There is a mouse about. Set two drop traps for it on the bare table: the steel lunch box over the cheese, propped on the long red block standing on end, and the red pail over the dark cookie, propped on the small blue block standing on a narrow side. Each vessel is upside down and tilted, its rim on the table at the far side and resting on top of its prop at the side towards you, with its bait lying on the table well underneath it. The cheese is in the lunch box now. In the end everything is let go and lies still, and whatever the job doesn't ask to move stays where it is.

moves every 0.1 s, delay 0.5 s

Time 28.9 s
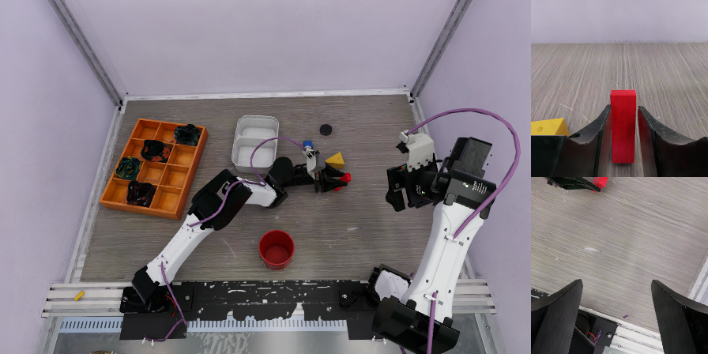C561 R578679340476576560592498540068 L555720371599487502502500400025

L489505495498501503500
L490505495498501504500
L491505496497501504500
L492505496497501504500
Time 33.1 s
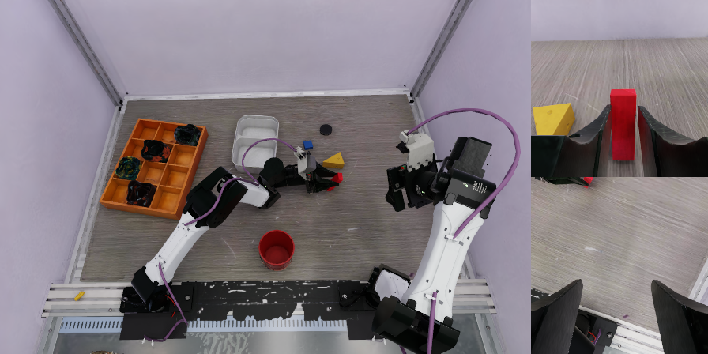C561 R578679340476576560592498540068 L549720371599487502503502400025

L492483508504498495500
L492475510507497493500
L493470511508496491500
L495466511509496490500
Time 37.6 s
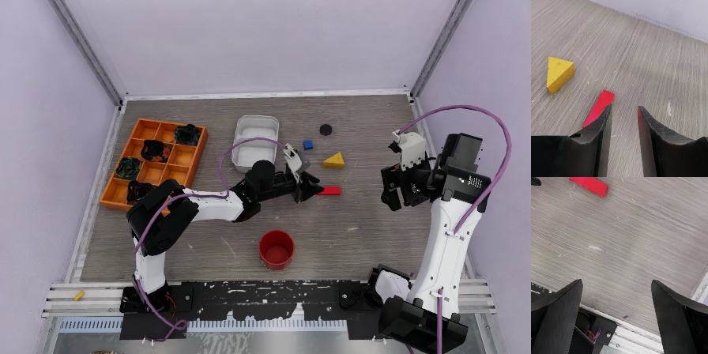C561 R572682342471581552586498550068 L533701356592517536539482409024

R485508526497488477484 L460505468483477517500
R484510528498487478488 L461501470484477515500
R483511528498487479500 L462497470485477514500
R482513529498486479500 L460499470486477514500
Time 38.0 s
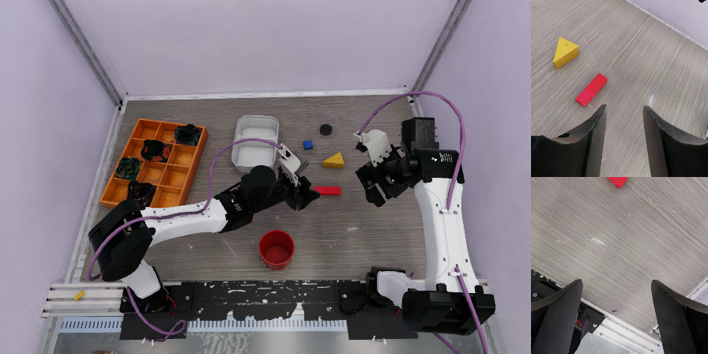C561 R565686346475589538575493565068 L526693349583529548554477419036

R481513529498485479500 L459502470486476515500
R480515529498484479500 L458505470486476515500
R480515529498483479500 L458507470486476515500
R480516528498482480500 L457511470486476515500
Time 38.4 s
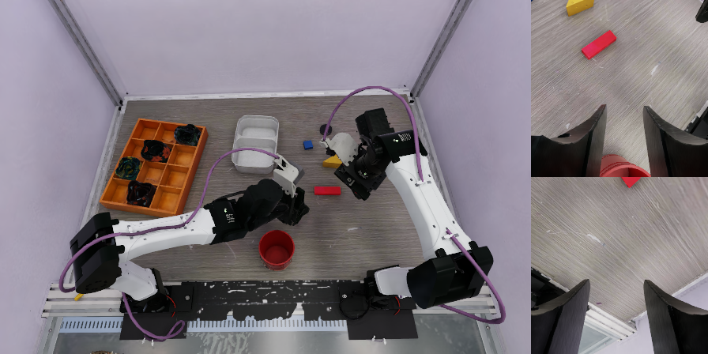C561 R556692350487596524560488579053 L518694338567549555572475435036

R480517528497481480500 L457516470486476517500
R482517525497480480500 L459521472486477518500
R485515523497481481500 L461523474487479518500
R491509517498484483500 L466519480490483515500
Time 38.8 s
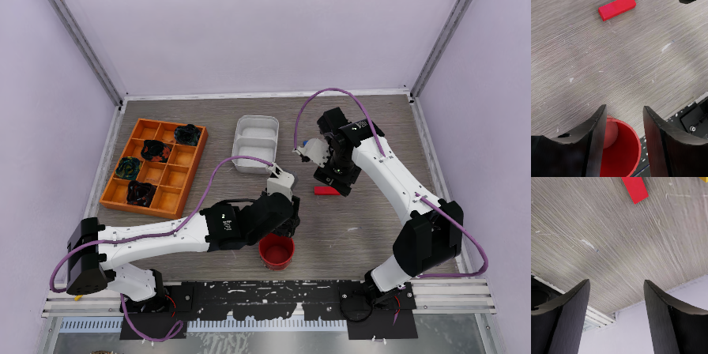C561 R548701356501599513545488589053 L510693329549564559585477453036

R494504515498486485500 L469514483492485513500
R496501513499488487500 L474510486494487511500
R496500512499489487500 L478509487495489509500
R497500509499489488500 L481509488495492509500
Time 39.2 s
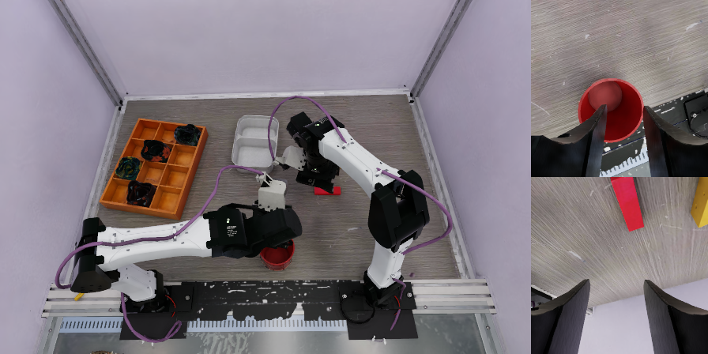C561 R539710363515599507527489596053 L503695320530577556595482474036

R499499508499490489500 L483508489496493508500
R501495506500492491500 L486506490497496507500
R501494507500493491500 L488506489496496506500
R500495507500492491500 L488506489496497506500
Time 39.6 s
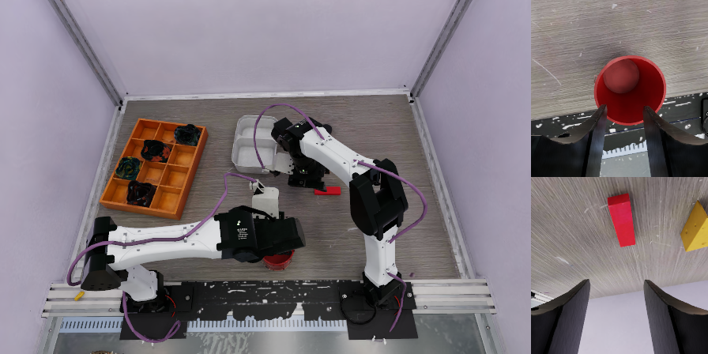C561 R534716367524597505514491599053 L496699316513585552599490491036

R498497507499492491500 L488506489495497507500
R499497506499492491500 L488506489496497507500
R501494505500493492500 L489505490496498506500
R503491504501494493500 L490504491497500505500
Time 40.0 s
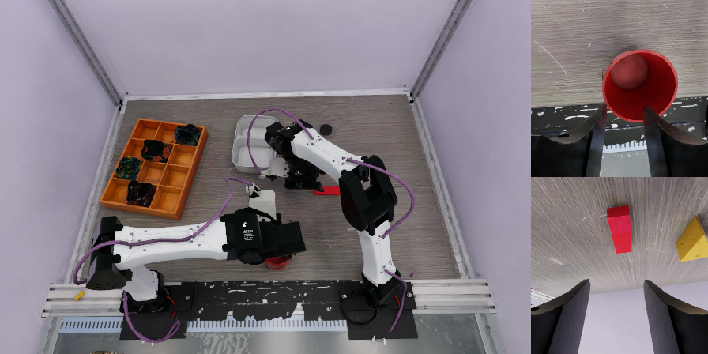C561 R533719368529596504509493599053 L494700314507586550600493498036

R504490503501495494500 L491502493498501504500
R503490503501496494500 L492502494498501504500
R503490503502496495500 L492502494499501504500
R503491503501496495500 L492502494499501504500
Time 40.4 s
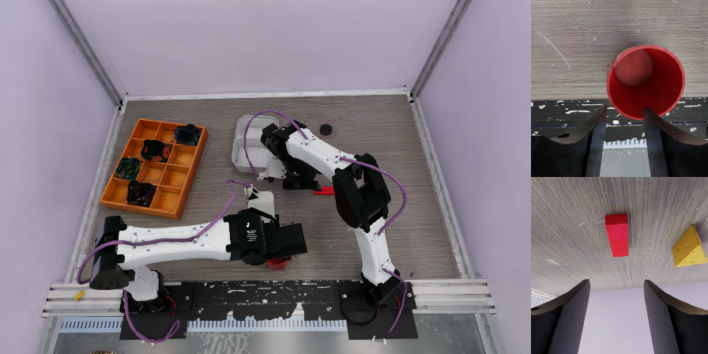C561 R531721369532595503505495600053 L493702313503588548600496502036

R503495501501497497500 L493502495499501504500
R502496501 L494501496499501503500
L496501498
L498501499
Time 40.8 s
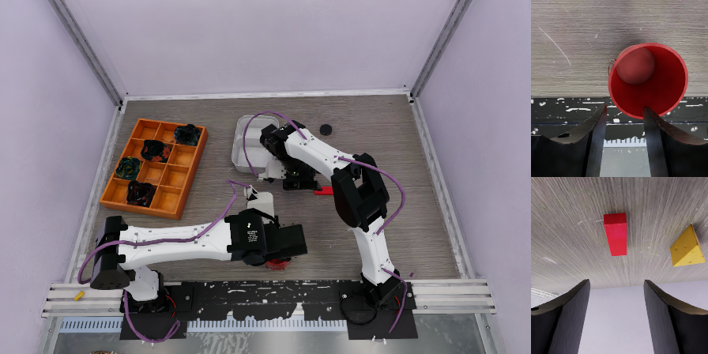C561 R532720369533594504503495600053 L493702313502588547600496503036

hold
hold
hold
R502509500497501500500
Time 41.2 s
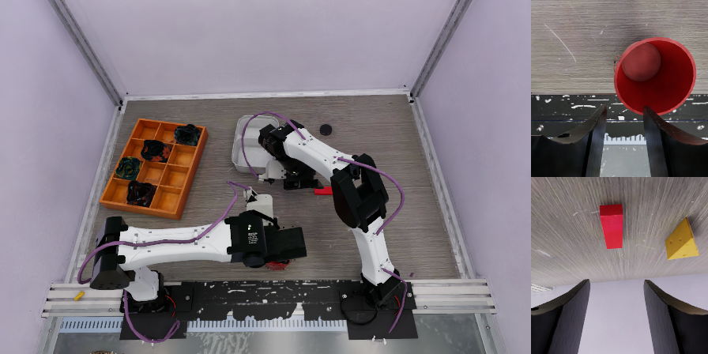C561 R532718370537593506500494600053 L491702311500588547600499502036

R505518500495501499500
R509532499493501498500
R512545499492502498500
R513547499492502498500
R513547499494502499500
R511544501497502501500
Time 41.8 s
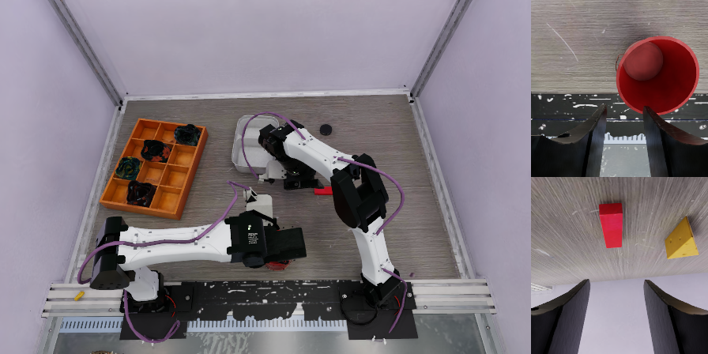C561 R532719370537593506499494600053 L491702311500589546600500502036

R508536500
R506528500
R505520501
R505515499
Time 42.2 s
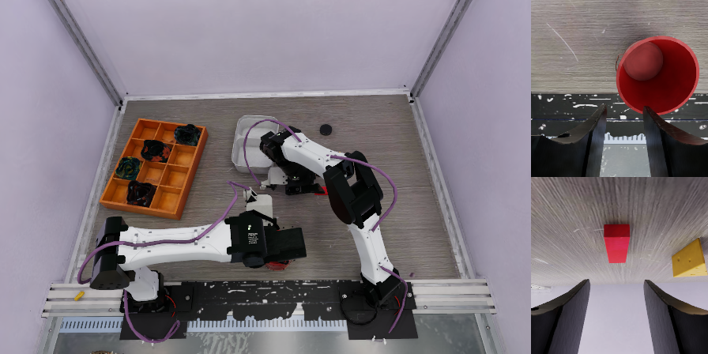C561 R534728369541591501498500600053 L491702311500589546600500502036

R506512498
R506512496497502500500
R507511496497502500500
R507511496497502500500
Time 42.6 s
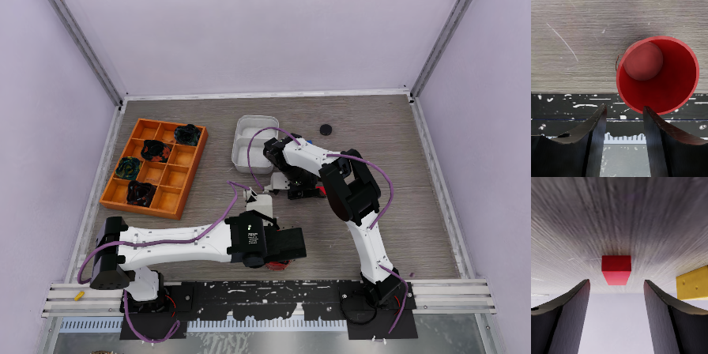C561 R536735370541591500498501600053 L491702311500589546600500502036

R506510496497502500500
R503507497
R500503499499501501460
R499501499500500501460
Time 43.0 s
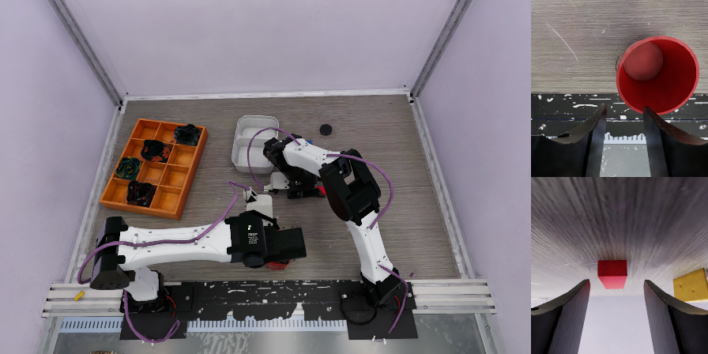C561 R536736370540592501498500600053 L491702311500589546600500502036

R499499499500500500460
R499499499500500500477
R499499500500500500477
R499499500500500500477
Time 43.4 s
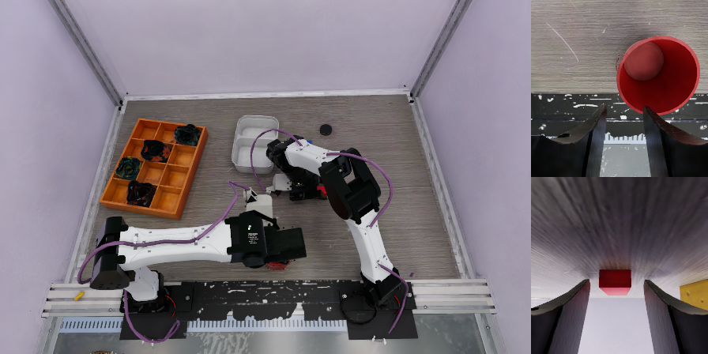C561 R537739370540592498500502600048 L491702311499589546600500502036

hold
hold
R500492500
R500485500
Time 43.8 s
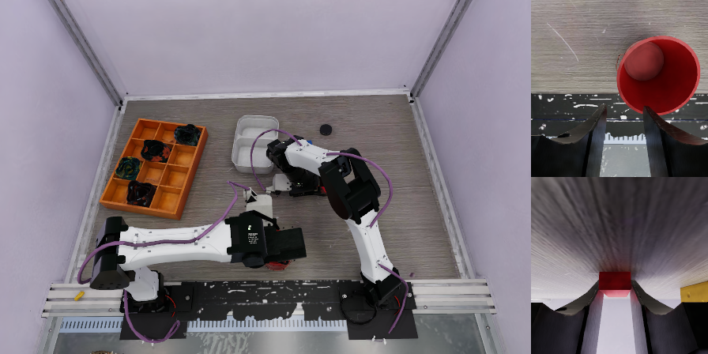C561 R537739369540592498500502600025 L491702311499589546600500502036

R500470500
R500456500500500501490
R500451503502501507490
R501451503504501512490
R502458503504501519490
R503466504505501523490
R504476502504501526490
R502483503504500527490
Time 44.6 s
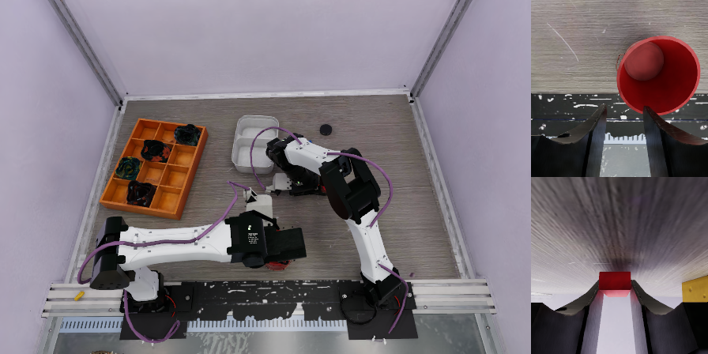C561 R537736369540591496500505600025 L491702311499589546600500502036

R497485506505499529490
R494484509506499530490
R493484509507499531490
R493483509507499531490
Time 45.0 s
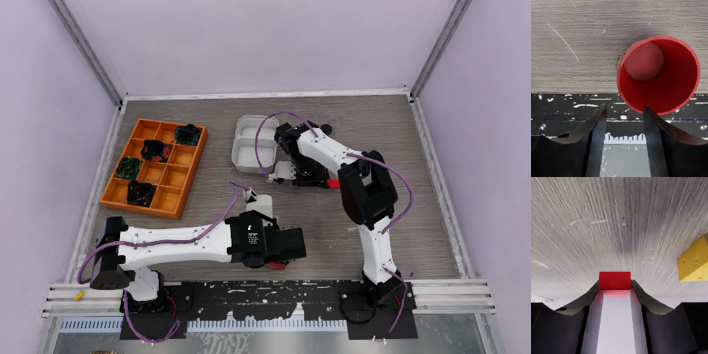C561 R540724369523597498503502600025 L491702311499589546600500502036

R493483509508499531490
R492482510508499531490
R491482510509499532490
R490481511509498532490
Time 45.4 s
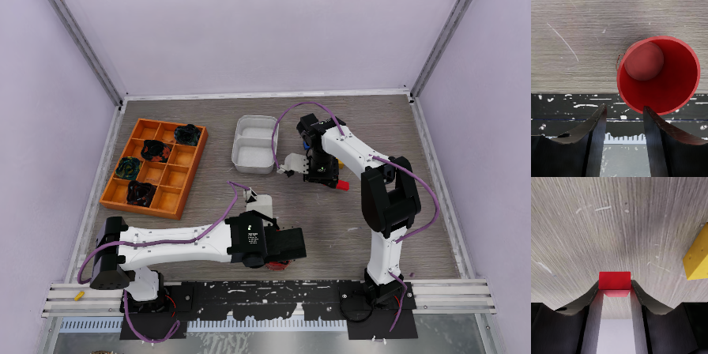C561 R542722369502600497506503600025 L491702311499589546600500502036

R490481510509498533490
R490479511510498533490
R490479510510498533490
R490478509510498533490
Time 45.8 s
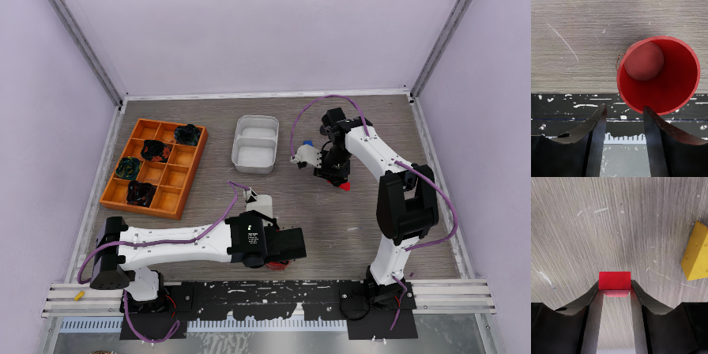C561 R544720370476597500509502600025 L491702311499589546600500502036

R489477510511498533490
R489477509511498533490
R489477508511499533490
R489478508510499534490
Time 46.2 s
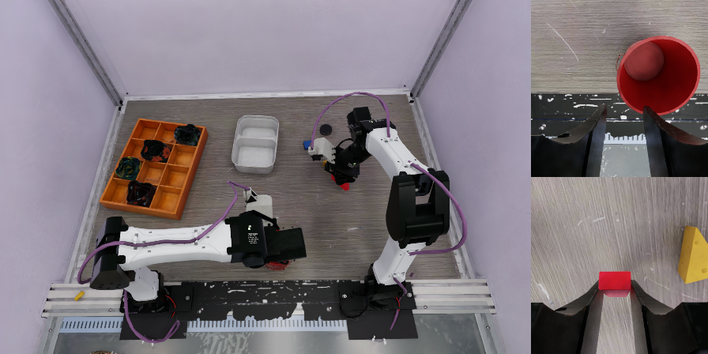C561 R547718371449586504512503599025 L491702311499589546600500502036

R490484507509499532490
R490490507508499530490
R490503505506498523490
R490508505506498517490
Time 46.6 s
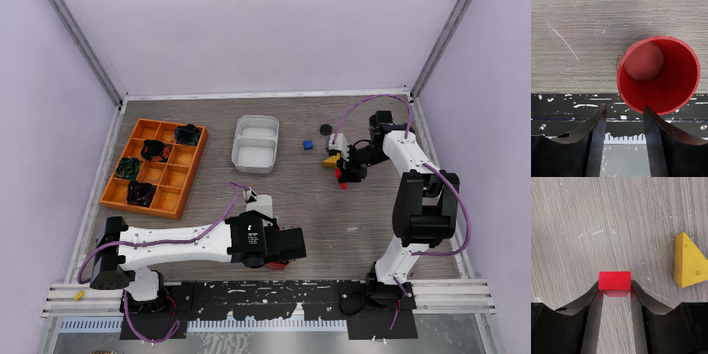C561 R548715372429570509515502599025 L491702311499589546600500502036

R491509506507499512490
R493508506507499509490
R495505507506500507490
R496503508506500506490
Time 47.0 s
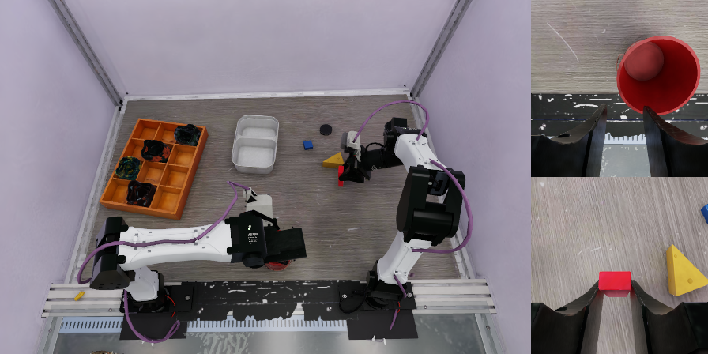C561 R549714373416553513516501599025 L491702311499589546600500502036

R496503507505500506490
R496503506504500506490
R496501505504500506490
R496501504503501506490
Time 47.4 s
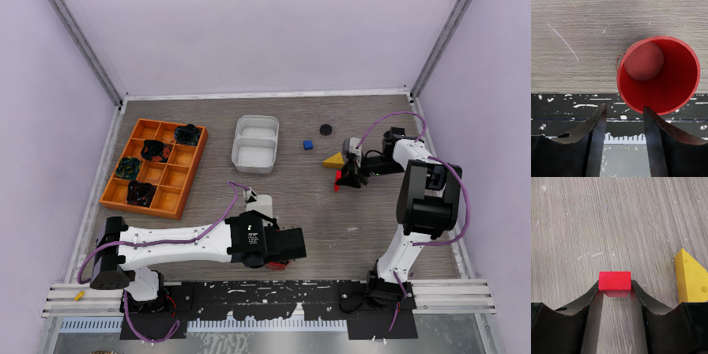C561 R547720373412546512514501599025 L491702311499589546600500502036

R496501504503501505490
R497501503503500504490
R498501503502500503490
R498501502
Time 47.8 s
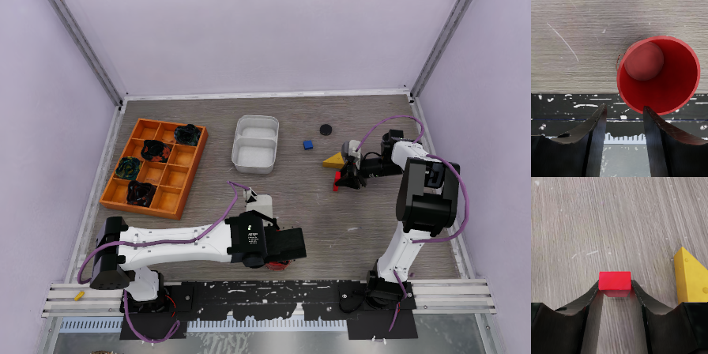C561 R547723373412545513514500599025 L491702311499589546600500502036

R498501502
R498501502
R498501502
R498501502
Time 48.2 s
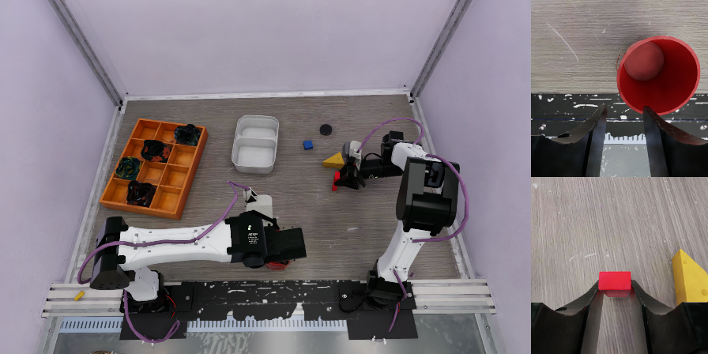C561 R547723374411543514515498599025 L491702311499589546600500502036

R499501501
hold
hold
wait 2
R500501499499500500523 L498498510
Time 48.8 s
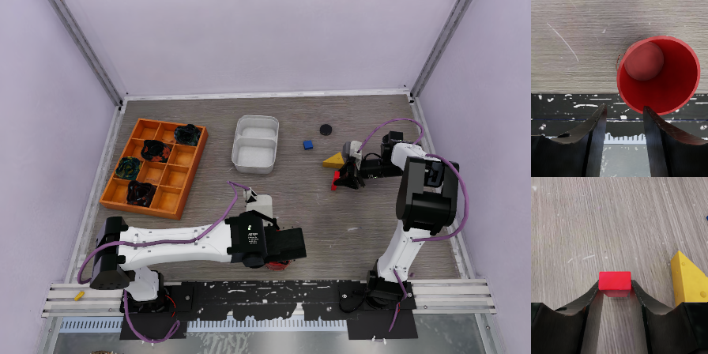C561 R547723374410541514515498599025 L491702311499589546600500502036

R500501500499500500523 L495497520
R500501500499500500522 L491495534501500499500
L488493544502501498500
R500496501 L487490547502502497500
R503492501 L489489546502504496500
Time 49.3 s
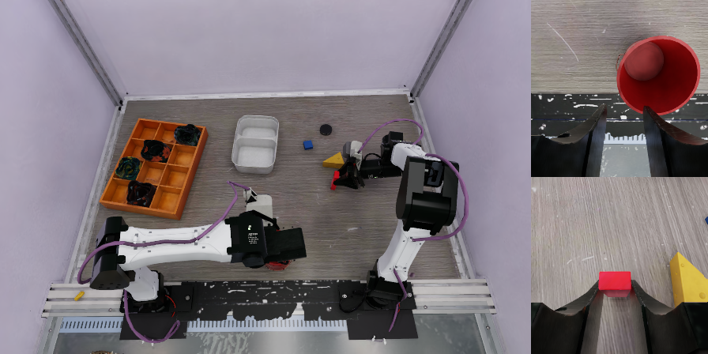C561 R546723374409540515515497599025 L491702311499589546600500502036

R505489500 L491490546502505496500
R507485501 L491493546502505497500
R506485502 L495494533501505497500
R509478502 L496494534502505497500
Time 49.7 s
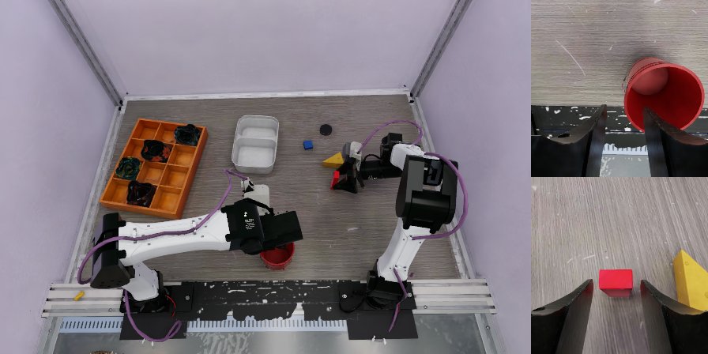C561 R546724374409540514515499599046 L488702320498588547600501503036

R512472502 L496495536502505496500
R516466501 L493495544502504496500
R513471500 L495496536502503496500
R508470498502502499500 L496497536502504496500
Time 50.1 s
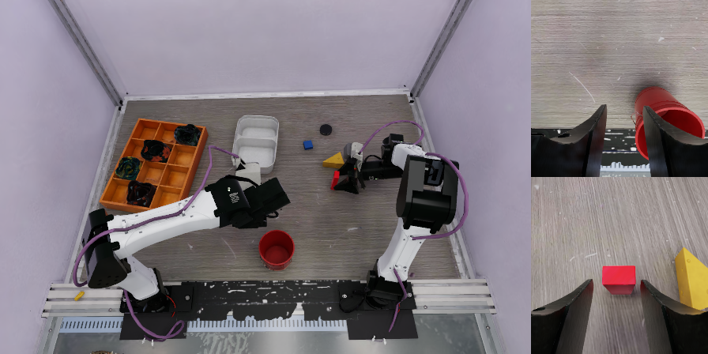C561 R547724373409540514515499599046 L484701334499588548600500502036

R504468497501504499500 L498499538502505496500
R505462499502506499500 L497500545502505496500
R505467499501506499500 L497501539502503497500
R502470500499508499500 L500501540502504497500
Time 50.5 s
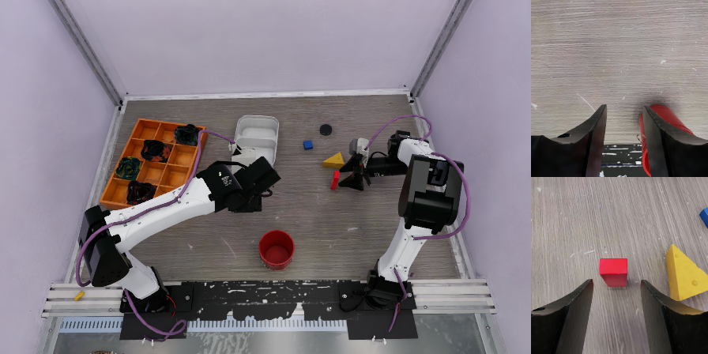C561 R551719374409540515515498599046 L480701344501587549600499501036

R498473501497509499500 L502498542503505496500
R496471503498511499500 L500497550504505495500
R497476503499509499500 L501495543504503494500
R496478505499510499500 L501496544504503494500
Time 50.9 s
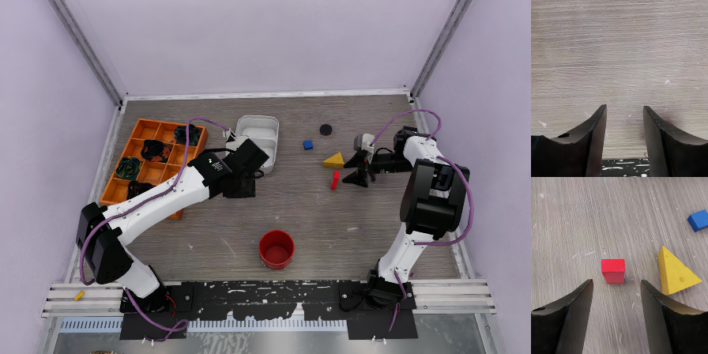C561 R552712374410540518518495598046 L477701354502587550600498500036

R494480507498510500500 L502496545504504494500
R492479507498511499500 L500497553505504494500
R493480507500509499500 L500496544505503495500
R492479510501510499500 L499498544505504495500
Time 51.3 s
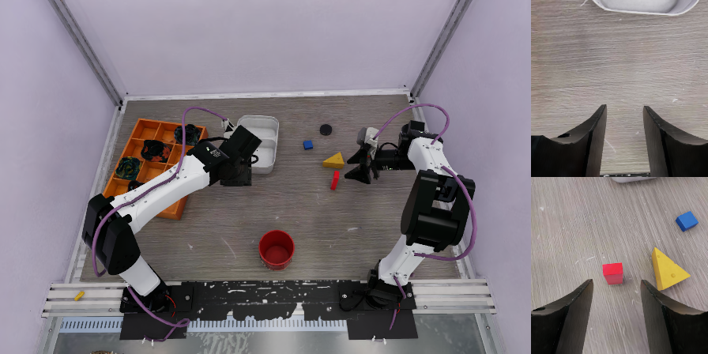C561 R553706374412541525526497597046 L474704364503587549600498498036

R492480512500511499500 L501497545505504495500
R490479514500513499500 L499498554506504494500
R492481512501510499500 L499498546505503495500
R492480515502512499511 L497500545505503495500
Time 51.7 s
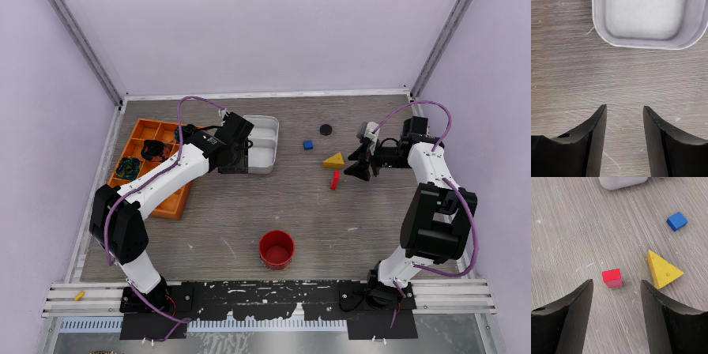C561 R552700375415542533535498593046 L471707377504587549600497497036

R491480518501514499511 L498501545505504495500
R488480520501517499508 L498501552506504494500
R483478526502521499500 L497503551506504494500
R481478532503526499500 L495503547506503495500
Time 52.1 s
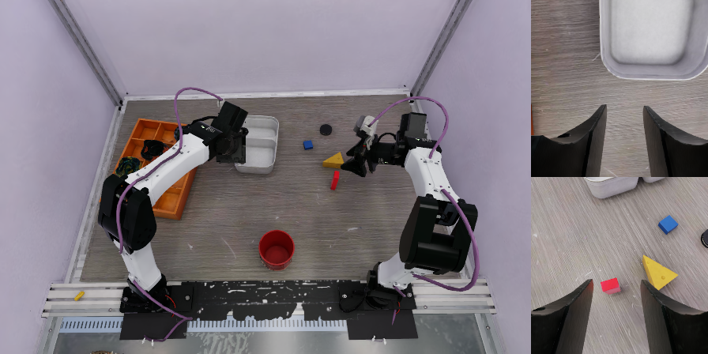C561 R550697377418543539543500591046 L470709385506587550600496495036

R480483538503530499500 L499497534506503495500
R481488542504533500500 L504492524506503495500
R484495543504535500500 L505488518506503495500
R487501544505536500500 L505488516506502495500
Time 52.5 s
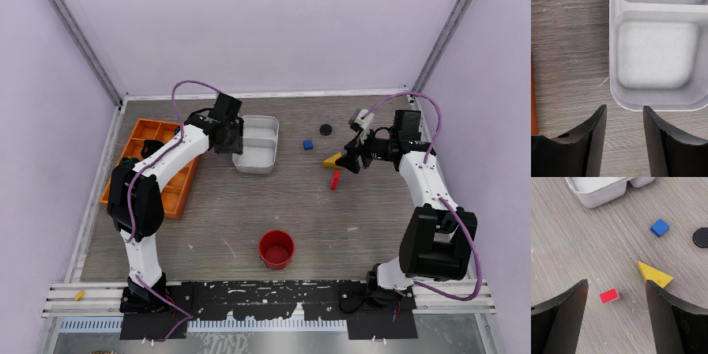C561 R547695380423545546552501586057 L467712395508586550600495493036

R489512543505536500500 L505488516506501496500
R492521540505536501500 L504488515506501496500
R498513532506529501500 L503489514505501497500
R501508528507526502500 L501494510503500497500
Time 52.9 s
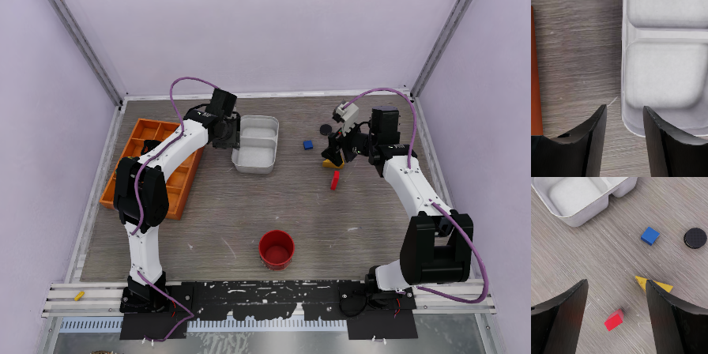C561 R539694386436549559568501573057 L465715402509586550600494492036

R502501525509523502500 L500498505
R500501523510520503500 L500502501
R498504518508517502500 L500504498
R498502517508515502500 L501503498
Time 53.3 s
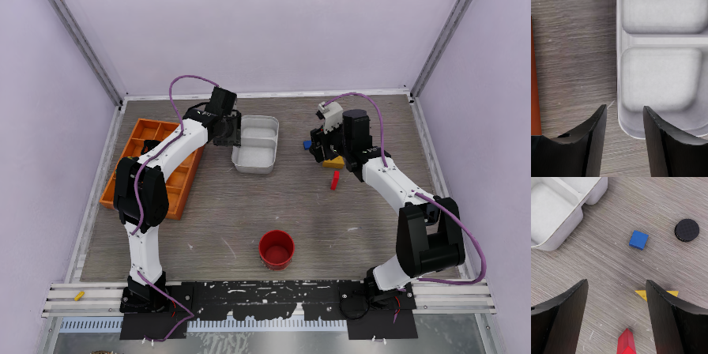C561 R533705394458554573586500551057 L467713404512584553599492490036

R499496516509513503500 L500501498
R498493515509511503500
R498493513508510503500
R497494513508509503500
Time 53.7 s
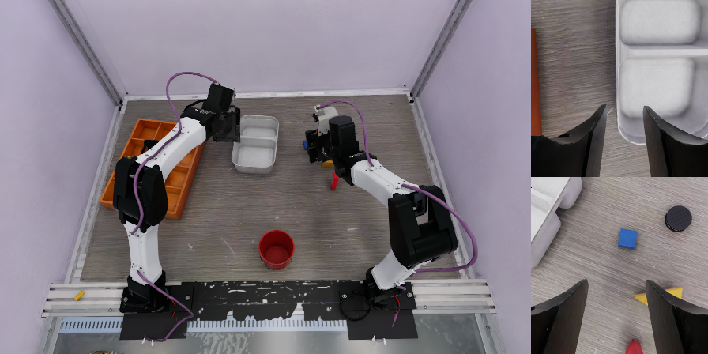C561 R534710397469554578592498538057 L466712406513583555599490490036

R497495512508508503500
R497495511508508503500
R497492510507507503500
R496488510508505503500
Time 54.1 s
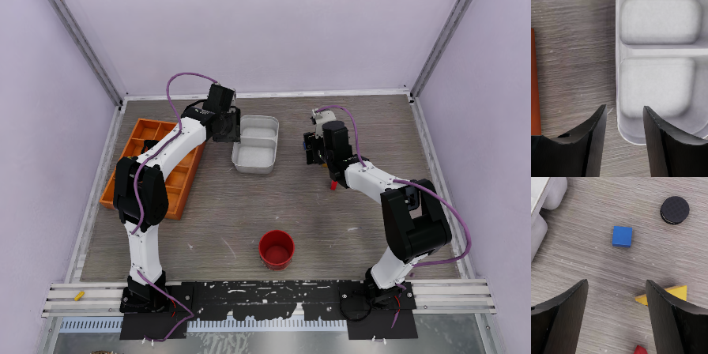C561 R534714398476554581595497530057 L466712406513583554599490490036

R496485510508504503500
R496485510508504503500
R497486509507504502500
R497486509507504502500
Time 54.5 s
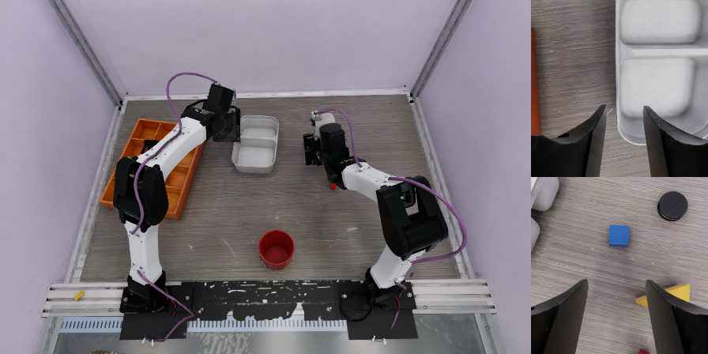C561 R534717398480554582597497526057 L466712406513583554599490490036

R497487508506503502500
R498490507505502502500
R499493505503501502500
R499495503
